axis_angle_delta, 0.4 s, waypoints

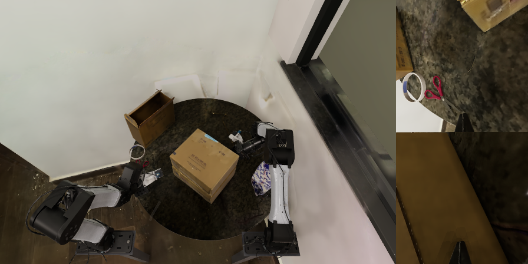R 391 -181 63, -25 84 -49, -2 -51 -86, 0. L 262 193 108, 56 -23 -80, -80 -42 -44, 0. Camera -116 -15 1114, 53 -2 -85, 0 -100 2

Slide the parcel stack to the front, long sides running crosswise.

right position: 0.5 0.6 -1.0; rotation: 0.52 0.23 -0.83 1.3
left position: 5.0 0.0 0.3; rotation: -0.95 0.19 0.25 20.9
